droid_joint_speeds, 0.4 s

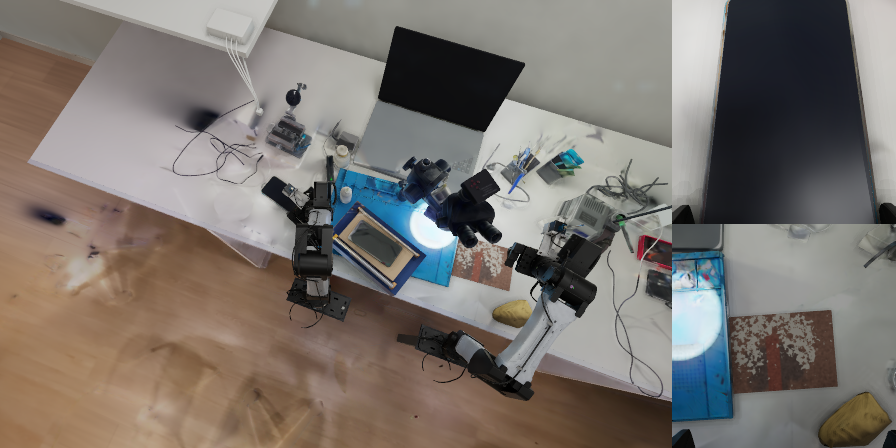R joints -13 78 98 -83 -6 -12, 281 -278 300, 47 0 -88, -1 -100 -1, 95. L joints 18 98 40 -5 -36 -47, 290 427 14, 18 67 -72, 96 -27 -2, 94. Camera -64 145 1220, 27 10 -96, 34 -94 0

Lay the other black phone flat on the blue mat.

[0.00, 0.00, 0.00, 0.00, 0.00, 0.00, 0.00, 0.00, 0.02, -0.01, 0.03, 0.00, -0.01, 0.00]
